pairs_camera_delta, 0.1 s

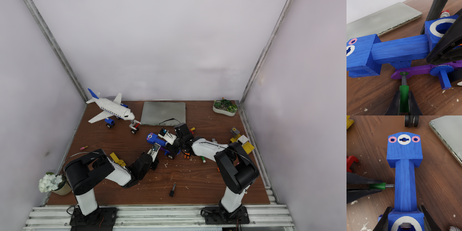R -35 165 926, -62 18 76, 46 -71 54, 36. L -101 213 937, 33 -35 87, 86 49 -13, 12. Camera 896, 1 -63 -78

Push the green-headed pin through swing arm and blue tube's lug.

R: position x=-2 y=+1 z=-2 rotation rx=-0.7 ry=-1.2 rz=-0.5 grip=-15 | L: position x=+5 y=-9 z=+6 rotation rx=+0.1 ry=-0.2 rz=-0.6 grip=-12
